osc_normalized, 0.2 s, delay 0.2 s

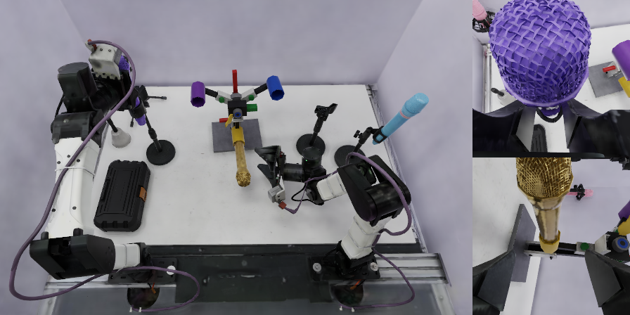R 328 -59 117, 23 96 -18, 10 16 98, 88. L 400 305 374, 92 -17 -36, -17 -98 2, 34. Camera -157 12 948, 51 1 -86, -1 -100 -1

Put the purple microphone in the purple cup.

[0.000, 0.000, 0.000, 0.000, 0.000, 0.000, -0.92, 0.003, 0.013, -0.003, 0.000, -0.002, -0.150, 1.00]
